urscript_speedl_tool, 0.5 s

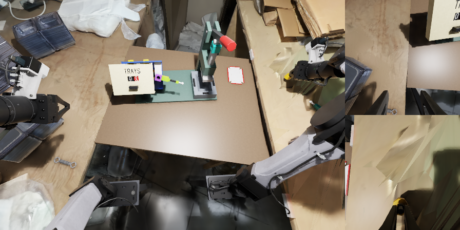R 520 483 414, 6 81 58, 99 1 -12, 11. L -320 372 193, 4 85 53, 100 0 -8, 45. Camera 599, 1 91 41, 100 -1 0

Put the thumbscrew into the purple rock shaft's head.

speedl(in_tool([-0.002, 0.000, 0.002, 0.00, 0.00, 0.00]), a=5) # right
rq_move(255) # right
speedl(in_tool([0.000, 0.000, 0.000, 0.00, 0.00, 0.00]), a=5) # left
rq_move(130) # left
